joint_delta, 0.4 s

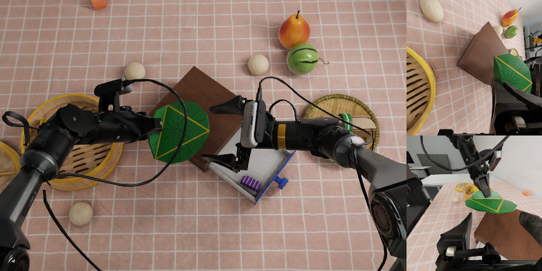R joints 15 108 -55 -80 -61 41, 342 -13 155, 20 94 -29, 98 -20 2, 97. L joints -12 96 -64 -48 43 22, 367 104 146, 30 -58 -76, -17 -81 56, 4. Camera 16 7 941, 38 0 -93, -5 -100 -2

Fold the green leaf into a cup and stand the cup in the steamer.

R534532477529526501501 L465493482598481411497
